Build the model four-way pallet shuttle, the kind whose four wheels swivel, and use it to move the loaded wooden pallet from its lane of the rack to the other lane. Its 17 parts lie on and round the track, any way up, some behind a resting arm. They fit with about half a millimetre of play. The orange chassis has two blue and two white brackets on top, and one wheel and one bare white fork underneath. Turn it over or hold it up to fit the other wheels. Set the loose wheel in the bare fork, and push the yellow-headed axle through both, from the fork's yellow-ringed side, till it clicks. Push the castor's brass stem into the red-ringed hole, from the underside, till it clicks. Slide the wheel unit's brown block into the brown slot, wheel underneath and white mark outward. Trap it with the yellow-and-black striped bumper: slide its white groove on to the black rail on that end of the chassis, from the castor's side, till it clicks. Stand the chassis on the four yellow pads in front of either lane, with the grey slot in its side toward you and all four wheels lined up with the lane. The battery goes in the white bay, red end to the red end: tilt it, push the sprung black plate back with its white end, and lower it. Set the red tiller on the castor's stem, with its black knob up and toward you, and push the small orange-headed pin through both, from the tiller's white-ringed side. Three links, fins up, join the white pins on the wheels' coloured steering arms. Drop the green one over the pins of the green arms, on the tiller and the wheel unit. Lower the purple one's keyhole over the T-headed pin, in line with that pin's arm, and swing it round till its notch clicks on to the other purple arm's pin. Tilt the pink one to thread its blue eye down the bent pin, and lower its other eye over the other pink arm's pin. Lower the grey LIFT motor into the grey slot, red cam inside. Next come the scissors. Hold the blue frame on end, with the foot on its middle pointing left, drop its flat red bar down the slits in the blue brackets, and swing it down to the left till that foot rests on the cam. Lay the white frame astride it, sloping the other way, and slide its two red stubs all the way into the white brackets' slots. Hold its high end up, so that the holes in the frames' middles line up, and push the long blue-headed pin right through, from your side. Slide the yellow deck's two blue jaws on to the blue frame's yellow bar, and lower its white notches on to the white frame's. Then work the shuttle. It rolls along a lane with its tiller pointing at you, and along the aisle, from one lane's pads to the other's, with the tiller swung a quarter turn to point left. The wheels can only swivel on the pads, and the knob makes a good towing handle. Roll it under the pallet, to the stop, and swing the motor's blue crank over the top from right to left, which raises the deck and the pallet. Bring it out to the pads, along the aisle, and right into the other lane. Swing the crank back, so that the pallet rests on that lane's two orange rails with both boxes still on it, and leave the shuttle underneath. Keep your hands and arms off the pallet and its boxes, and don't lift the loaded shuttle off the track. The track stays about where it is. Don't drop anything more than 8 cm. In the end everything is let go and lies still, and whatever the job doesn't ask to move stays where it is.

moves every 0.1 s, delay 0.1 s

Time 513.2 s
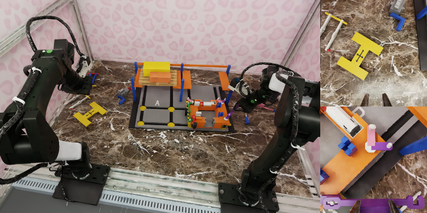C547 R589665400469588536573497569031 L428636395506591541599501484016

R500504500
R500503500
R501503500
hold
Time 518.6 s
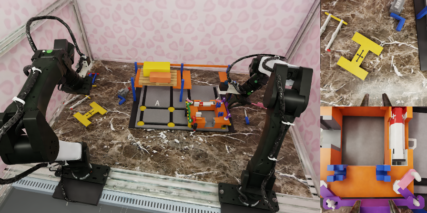C547 R580667405453588501498498600031 L428636395506591541599501484016

hold
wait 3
R502499501501501501490
R504499500500502501490
R503499501
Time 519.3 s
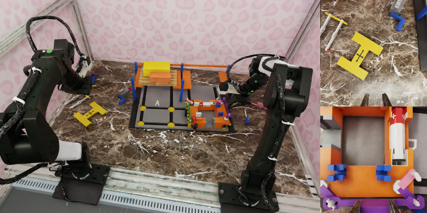C547 R580667405453588501498498600031 L428636395506591541599501484016

hold
hold
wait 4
R501499500500502500514
R501499500500502500513
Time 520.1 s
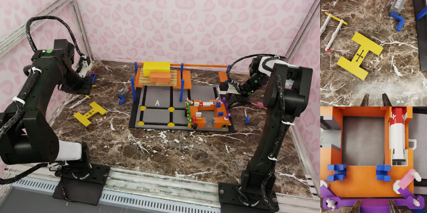C547 R580667405453588501498498600032 L428636395506591541599501484016

R501499500500502500511
hold
R498499500
R497499500
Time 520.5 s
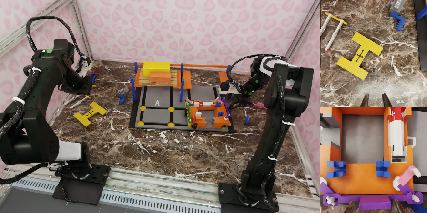C547 R581667405453588502499497600042 L428636395506591541599501484016

R499493499500500500500
R502487498500499500500
R507477498
R510469498
R512467496
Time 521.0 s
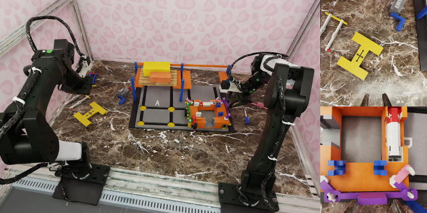C547 R581664406453588503499496600042 L428636395506591541599501484016

R511469492
R506481490496498500500
R501490490496498500500
R499497490496498501500
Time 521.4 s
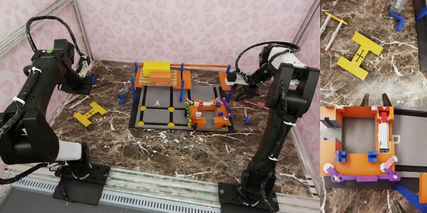C547 R585655407453588505499494600042 L428636395506591541599501484016

R499500492496499501500
R499500494
R500500495
R500500497
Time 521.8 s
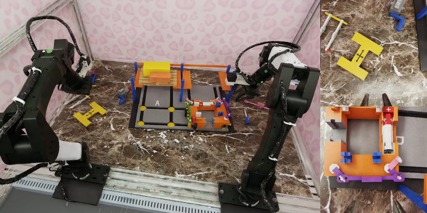C547 R585654405453588502499497600042 L428636395506591541599501484016

hold
hold
hold
hold
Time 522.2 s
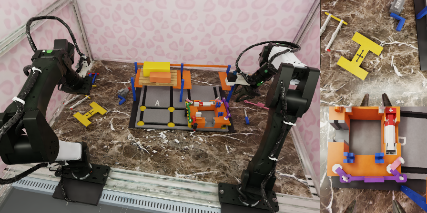C547 R585654405453588501498498600042 L428636395506591541599501484016

hold
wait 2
R505499501498507498512
R510499501495515496512
R515498502493522494507
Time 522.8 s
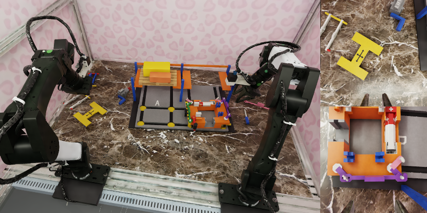C547 R585655405453588501500499600049 L428636395506591541599501484016

R517496503493525492500
R518494504495527492500
R518492505496528492500
R518489505497529492500
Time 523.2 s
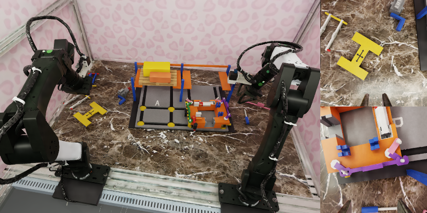C547 R590656404459591501522509597052 L428636395506591541599501484016

R518488504498529492500
R518487504498529492500
R518488503499529492500
R518488503499530492500
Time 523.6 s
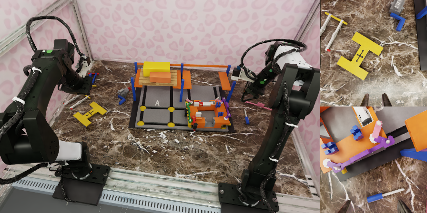C547 R595654405466594505547512587052 L428636395506591541599501484016

R518488503500530493500
R518486504501530493500
R519487504502530493500
R519486504502531493500
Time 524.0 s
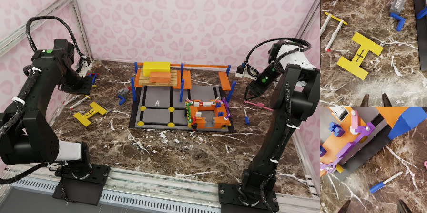C547 R600653405474596509570512571052 L428636395506591541599501484016

R519486504503531494500
R519485505504531494500
R520485505505530494500
R520485506505530494500
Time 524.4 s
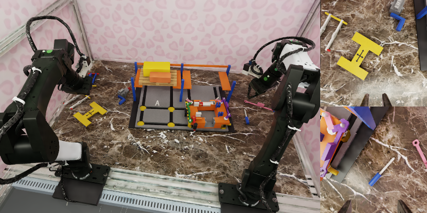C547 R605651404482598512587510548052 L428636395506591541599501484016

R520485506506530494500
R521487508506531494500
R523489510507531494500
R525495515508531494500
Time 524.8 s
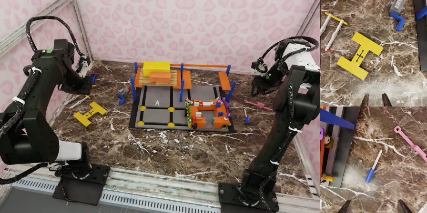C547 R610650404490598515597507522052 L428636395506591541599501484016

R527501518508531494500
R530511523508531495500
R532521527507531495500
R525520523506523496500
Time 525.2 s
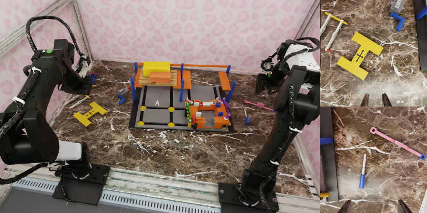C547 R616651407498598519600503494052 L428636395506591541599501484016

R524524524505521496500
R523521524507519496500
R524521525507518496500
R520515521507514496500
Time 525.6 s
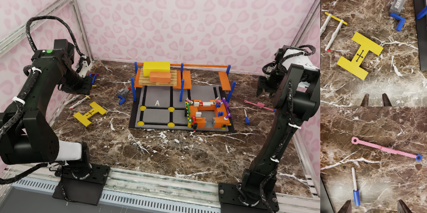C547 R621660411503598518597502475052 L428636395506591541599501484016

R518512519507513496500
R516507519508511495500
R515507519508511496500
R515509517506510496500
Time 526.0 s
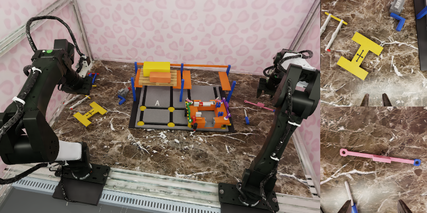C547 R625665414506598518594501465052 L428636395506591541599501484016

R513508515506508496500
R513505515506507496500
R513502516507506496500
R513503515507507496500
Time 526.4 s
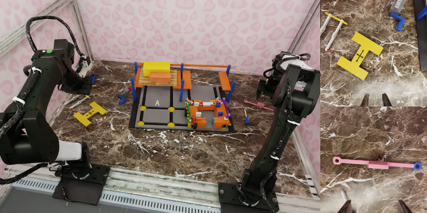C547 R626669415507598517591501459052 L428636395506591541599501484016

R513504515507507496500
R511501515507506496500
R510500514506504496500
R508498512506503496500
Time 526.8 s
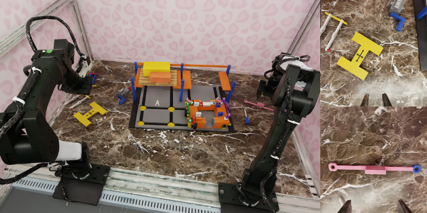C547 R628670416508598518589501455052 L428636395506591541599501484016

R508498512506502496500
R508496513506502496500
R507496512506502496500
R506497510505502497500
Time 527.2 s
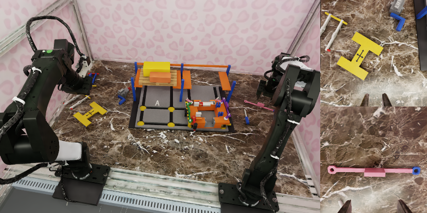C547 R628671417509598519589500454052 L428636395506591541599501484016

R504498508504501498500
R502499504
hold
hold
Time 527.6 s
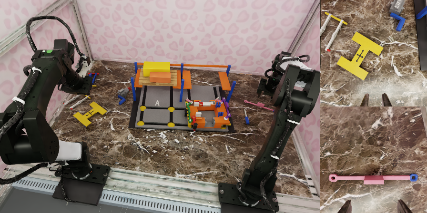C547 R630670419512597523588500453052 L428636395506591541599501484016

hold
hold
hold
hold
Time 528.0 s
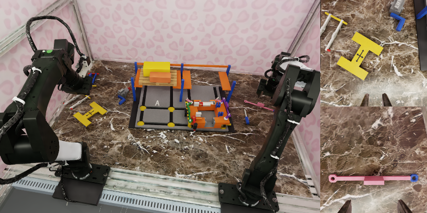C547 R630670419512597523588500453052 L428636395506591541599501484016

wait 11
R502508503
R503517505
R503519505
R504524506
R504527507
R504527508
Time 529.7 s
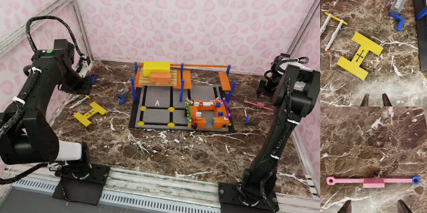C547 R630673419512597523588500453052 L428636395506591541599501484016

R504523506
R503520506
R503519506
R503520506
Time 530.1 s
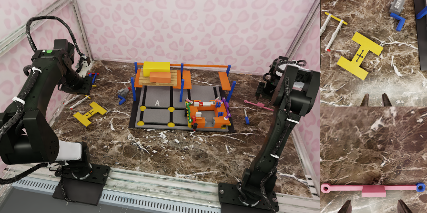C547 R631676420512597523588500453052 L428636395506591541599501484016

R502519505
R502520504
R503520504
R502518504
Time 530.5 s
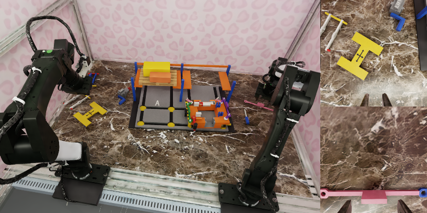C547 R631678421512597523588500453052 L428636395506591541599501484016

R502516503
R501514502
R501513502
R501513502
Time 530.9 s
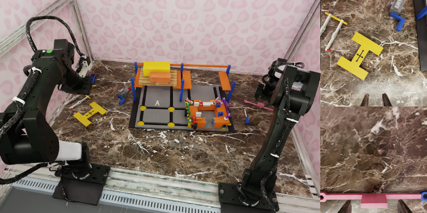C547 R631680421512597523588500453052 L428636395506591541599501484016

R501512502
R501511502
R501507501
R501502501
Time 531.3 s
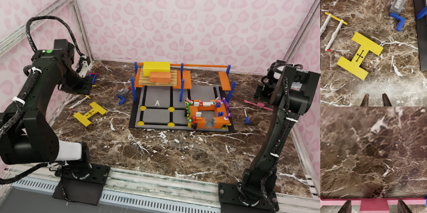C547 R631683422511597522588500453052 L428636395506591541599501484016

hold
hold
hold
R500499501500500499460
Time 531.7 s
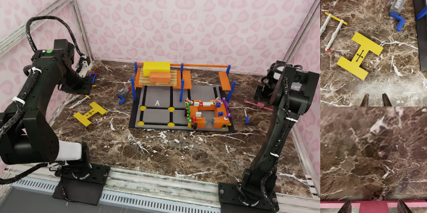C547 R631683422511597522588500453052 L428636395506591541599501484016

R500499501500500499460
R500499501500500499465
R500499500499500499470
R500499500499500499470
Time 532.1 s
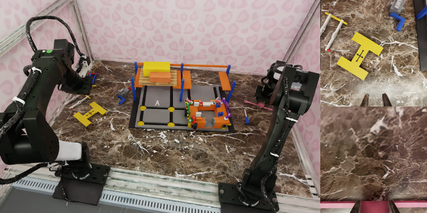C547 R631683422511597522588501453031 L428636395506591541599501484016

R501499500500500499470
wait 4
R500487500 L509502509501504503500
R500476500 L517504519502509507500
R495468498501499500490 L526506528504512510500
R489463497502497502490 L528505534506512511500
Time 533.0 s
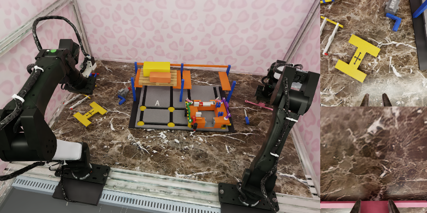C547 R632682422513597521588499453031 L432637397506591540597503476016

R485463495502497503490 L524501533508508511500
R482460495504496503490 L526499531510507510500
R478460496505495503490 L529497531511507510500
R476461495505494503490 L533496531512507509500
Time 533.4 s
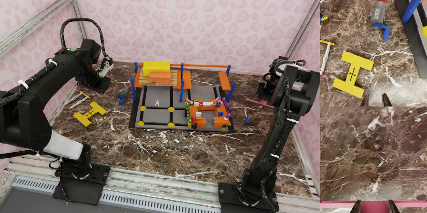C547 R631675420513597521589498454031 L443641404503591542591514462016

R473466491504493504490 L535496528512507508500
R472471489503493505490 L537494526513506507500
R472473487502494506490 L539491525514506507500
R472473488503494506490 L540491522514505506500
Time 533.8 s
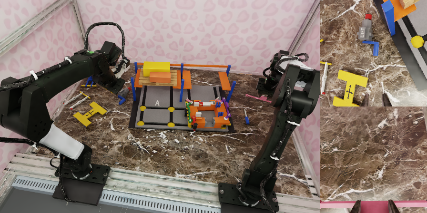C547 R627667418512596525591499458031 L456643409502588548584525451016

R472473487503494506490 L541492519514505505500
R472472486503493506490 L541492517514505504500
R471473486503493506490 L542491513514504503500
R471474486503493506490 L543490511515504502500
